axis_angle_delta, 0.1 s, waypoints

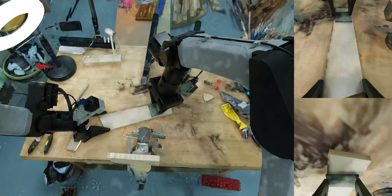R 332 -61 24, -12 22 -97, -92 -39 2, 41. L 290 108 13, 19 -83 -53, -97 -23 2, 58. Camera 54 -4 570, 49 -4 -87, -4 -100 2

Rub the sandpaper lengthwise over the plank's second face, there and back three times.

right position: -1.5 5.1 -1.3; rotation: -0.43 0.89 -0.14 1.4; gripper: 2.9
left position: 0.0 0.0 0.0; rotation: 0.50 -0.76 0.41 0.7; gripper: 4.5
